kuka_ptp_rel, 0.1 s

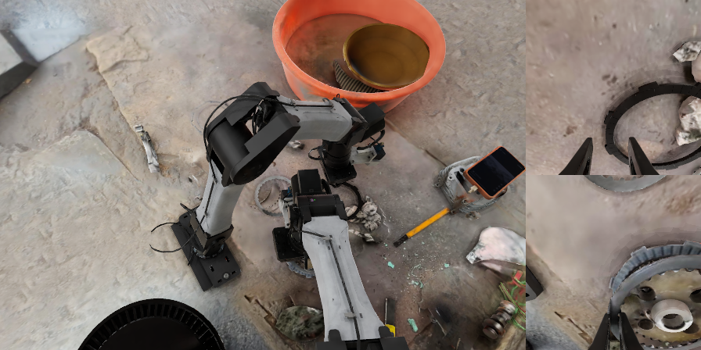R joints 62 116 89 -64 -9 -6, 149 113 60, -15 6 -99, 92 -37 -16, 10. L joints 0 109 72 -49 7 19, 355 216 29, 7 -12 -99, -32 -94 10, 34. Camera 14 3 793, 22 37 -90, 86 -52 0

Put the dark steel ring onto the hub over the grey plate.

R: PTP_REL {A1 0.13, A2 -0.09, A3 0.06, A4 -0.14, A5 0.00, A6 0.16}
R: GRIP(0.0)
L: GRIP(34.4)
